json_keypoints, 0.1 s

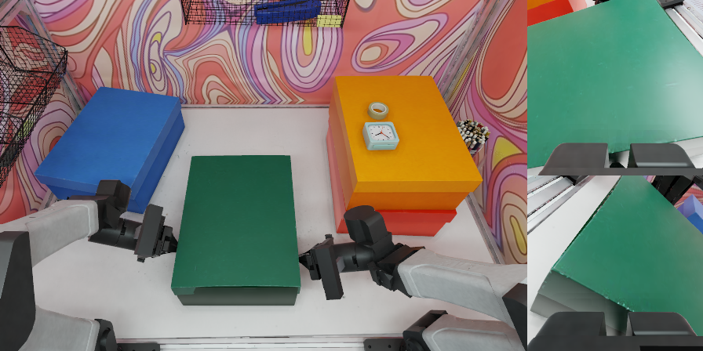R 201 -86 50, 12 86 -49, 80 21 56, 0. L 221 183 54, 2 -83 -55, -96 13 -23, 0. Camera -110 3 768, 60 -1 -80, -2 -100 1
{"right": {"points": [186.8, -189.4, 108.9, 192.8, -88.1, 44.1, 208.8, -83.9, 55.3]}, "left": {"points": [218.5, 282.9, 120.3, 210.9, 184.3, 51.6, 230.2, 181.6, 56.2]}}

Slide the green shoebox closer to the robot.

{"right": {"points": [167.3, -180.7, 125.9, 153.5, -76.7, 66.7, 169.1, -70.4, 77.5]}, "left": {"points": [182.8, 270.2, 119.2, 166.3, 166.0, 61.2, 185.8, 163.2, 64.2]}}
